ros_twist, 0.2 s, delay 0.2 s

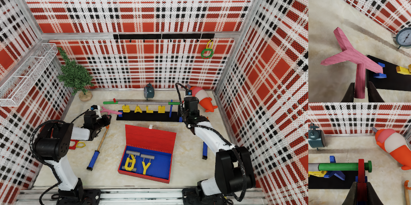R 434 -247 189, 85 -2 -53, -3 -100 -1, 12. L 456 239 46, 81 -27 -52, 3 -86 51, 20. Camera -124 -61 882, 65 -1 -76, -1 -100 0

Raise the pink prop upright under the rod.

right_twist: {linear: {x: 0.000, y: 0.000, z: 0.000}, angular: {x: 0.00, y: 0.00, z: 0.00}}
right_gripper: {position: 0.005}
left_twist: {linear: {x: 0.000, y: -0.021, z: 0.015}, angular: {x: 0.29, y: 0.10, z: -0.09}}
left_gripper: {position: 0.019}
